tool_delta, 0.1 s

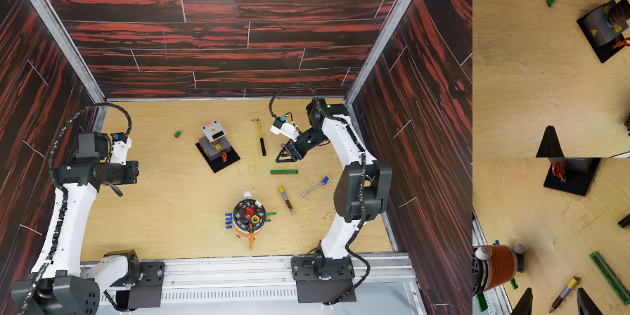R 162 764 447, -62 78 -8, 48 46 75, 41. L -299 728 365, 22 86 45, 97 -22 -5, 0. Camera 936, 1 86 50, 100 -1 0

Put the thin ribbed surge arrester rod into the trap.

R494494494484493507499 L487464475520494497500
